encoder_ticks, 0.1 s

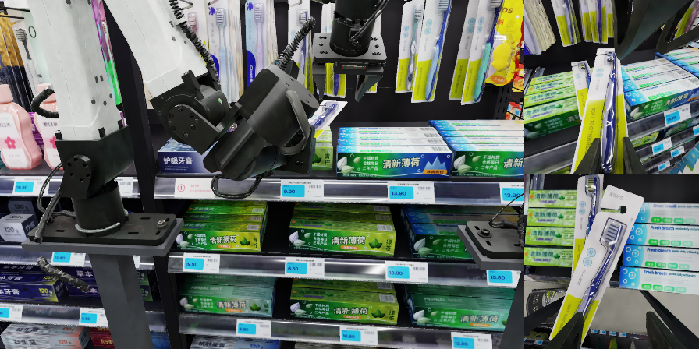R joints 64 85 70 -57 23 58, 199 -41 158, 47 9 -88, 6 -100 -7, 56. L joints -96 89 22 26 -72 -39, 131 24 98, 92 -34 -20, -34 -94 -1, 20. Camera -427 1 281, 91 14 -40, 13 -99 -5
2774,3016,2844,1402,2306,2703,56,955,3058,2299,2341,1231,1604,20

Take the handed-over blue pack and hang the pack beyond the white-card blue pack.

2797,3100,2926,1301,2356,2857,56,952,3055,2289,2353,1226,1612,9
